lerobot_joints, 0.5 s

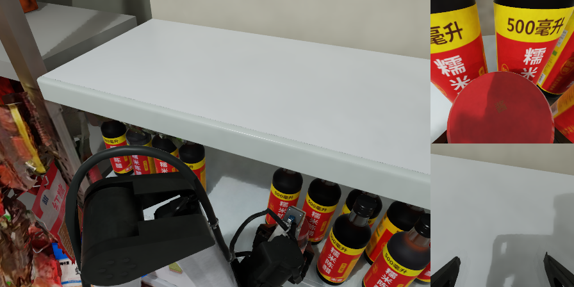R joints -19 67 103 -70 -15 -11, 274 -275 419, 85 -1 -52, 0 -100 1, 92. L joints -63 100 25 50 -35 -14, 256 -67 65, 85 -41 -34, -44 -90 -1, 73. Camera -132 39 638, 76 12 -64, 16 -99 0
{"right_j1.pos": -18.8, "right_j2.pos": 66.7, "right_j3.pos": 102.7, "right_j4.pos": -69.5, "right_j5.pos": -15.3, "right_j6.pos": -10.8, "right_grip.pos": 100, "left_j1.pos": -63.4, "left_j2.pos": 100.2, "left_j3.pos": 24.7, "left_j4.pos": 50.0, "left_j5.pos": -34.6, "left_j6.pos": -14.4, "left_grip.pos": 80}

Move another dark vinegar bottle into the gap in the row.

{"right_j1.pos": -18.8, "right_j2.pos": 66.7, "right_j3.pos": 102.7, "right_j4.pos": -69.5, "right_j5.pos": -15.3, "right_j6.pos": -10.8, "right_grip.pos": 100, "left_j1.pos": -63.8, "left_j2.pos": 100.5, "left_j3.pos": 24.6, "left_j4.pos": 49.2, "left_j5.pos": -34.8, "left_j6.pos": -15.2, "left_grip.pos": 95}
